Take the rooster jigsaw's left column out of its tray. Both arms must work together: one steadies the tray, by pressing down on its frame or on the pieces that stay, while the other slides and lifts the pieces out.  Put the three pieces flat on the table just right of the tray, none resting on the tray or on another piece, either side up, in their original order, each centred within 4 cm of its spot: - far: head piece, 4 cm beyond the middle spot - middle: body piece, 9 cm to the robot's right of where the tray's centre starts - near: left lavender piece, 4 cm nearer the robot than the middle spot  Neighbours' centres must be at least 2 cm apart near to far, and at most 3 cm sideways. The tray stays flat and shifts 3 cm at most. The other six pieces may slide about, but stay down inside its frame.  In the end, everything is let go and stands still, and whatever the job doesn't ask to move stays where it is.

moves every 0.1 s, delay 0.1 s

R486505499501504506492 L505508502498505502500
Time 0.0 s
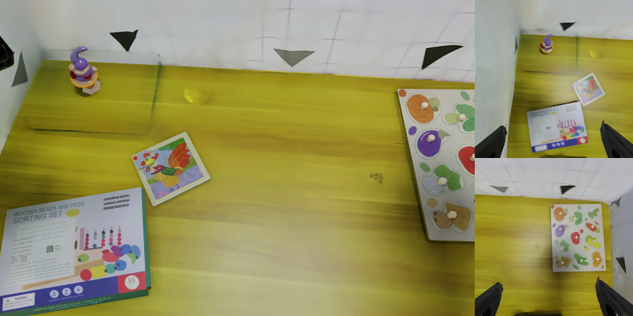C565 R570569299505588548600497495092 L430570306501587548600500498092

R473511498502508511492 L511515504495511503500
R462514497503510514486 L514521506494513504495
R458511495504512514490 L516524507495514505495
R458511494504513515495 L516525506495514505500
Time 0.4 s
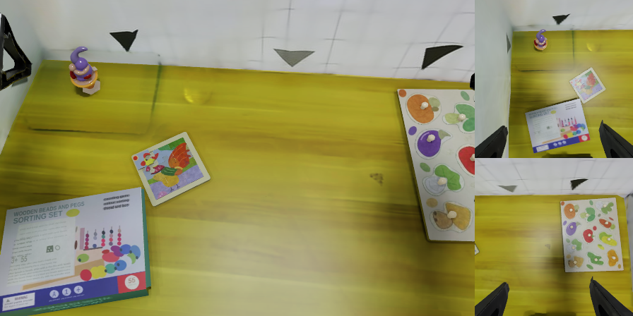C565 R559575299497588548599508490075 L434576307504590544599502488087

R471508495503512511500 L511518504496510504500
R474509495502513511490 L510517504497510504500
R471511497502513511490 L511520505497510504500
R465514496502513512495 L514524505495512505500
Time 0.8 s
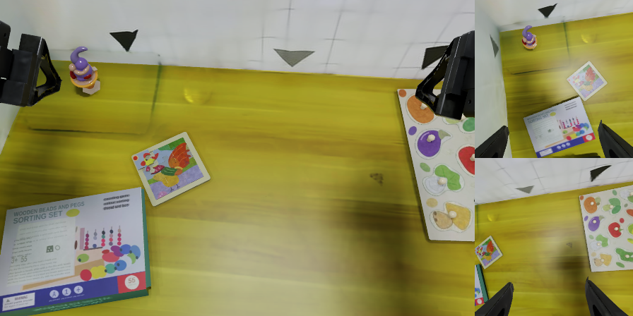C565 R547579298490586550596521483066 L438583309506592540597504477087

R475510497502512509500 L510518504496509504500
R476510497502513510491 L509519504496510504494
R473512498503513510491 L510521504496511504494
R468516497503514512495 L513525505495512505500
